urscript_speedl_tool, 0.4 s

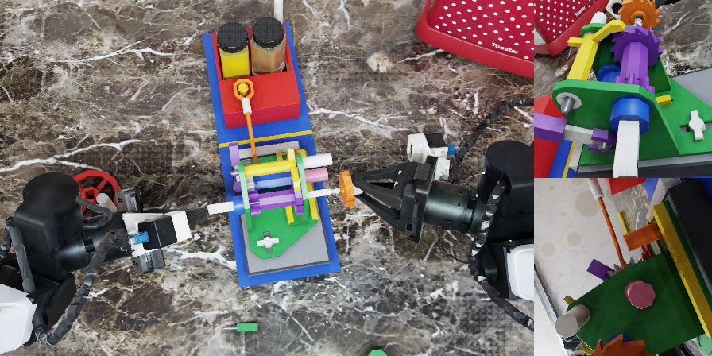R 117 749 276, -92 21 33, 7 92 -38, 17. L -95 743 235, 89 29 35, 22 41 -89, 0. Camera 853, -1 93 36, 100 1 0

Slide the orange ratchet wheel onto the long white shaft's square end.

speedl(in_tool([0.001, -0.001, -0.001, 0.02, -0.01, 0.00]), a=5) # right
rq_move(255) # right
speedl(in_tool([-0.001, 0.000, 0.000, 0.00, 0.00, 0.00]), a=5) # left
rq_move(255) # left
